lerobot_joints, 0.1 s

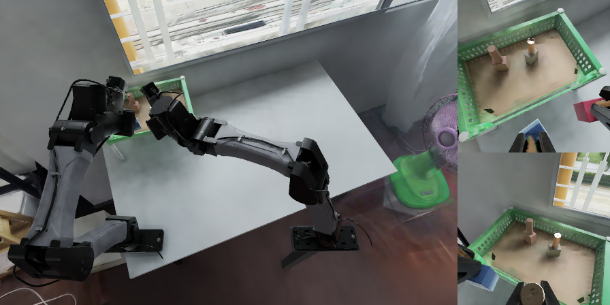R joints 65 116 108 -16 23 9, 313 205 289, 71 59 -39, 65 -76 1, 15. L joints -5 62 72 -56 4 3, 293 277 287, 68 -12 -72, -17 -99 0, 14. Camera -175 -8 937, 47 0 -88, -2 -100 -1
{"right_j1.pos": 64.9, "right_j2.pos": 116.1, "right_j3.pos": 108.4, "right_j4.pos": -16.0, "right_j5.pos": 23.0, "right_j6.pos": 8.6, "right_grip.pos": 17, "left_j1.pos": -4.9, "left_j2.pos": 61.7, "left_j3.pos": 72.4, "left_j4.pos": -56.4, "left_j5.pos": 4.1, "left_j6.pos": 3.3, "left_grip.pos": 15}

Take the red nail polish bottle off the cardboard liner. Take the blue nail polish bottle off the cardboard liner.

{"right_j1.pos": 67.4, "right_j2.pos": 108.2, "right_j3.pos": 95.5, "right_j4.pos": -10.2, "right_j5.pos": 27.0, "right_j6.pos": 10.6, "right_grip.pos": 0, "left_j1.pos": -5.5, "left_j2.pos": 54.6, "left_j3.pos": 64.9, "left_j4.pos": -58.4, "left_j5.pos": 3.5, "left_j6.pos": 2.6, "left_grip.pos": 0}
